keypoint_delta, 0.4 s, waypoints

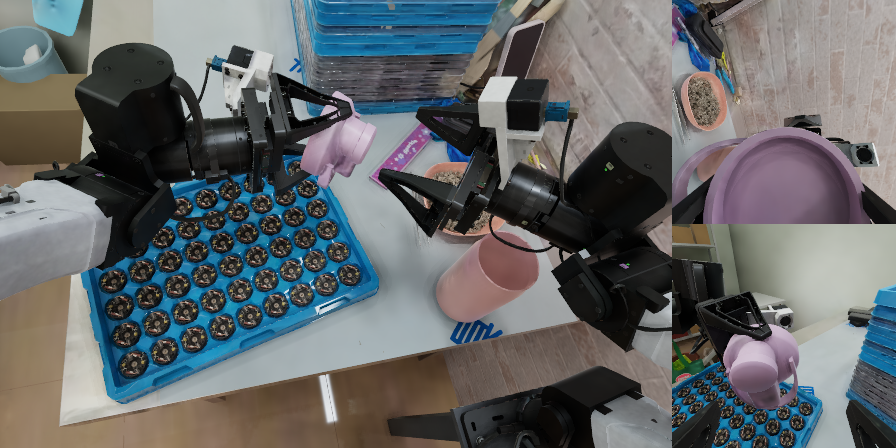R 111 325 258, -88 6 48, 48 2 88, 94. L 29 340 277, 96 8 27, 11 -99 -10, 88. Camera 566, 9 89 45, 99 -10 0

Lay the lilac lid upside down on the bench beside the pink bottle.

R575449490515571534558577516 L530507502514582455475524502
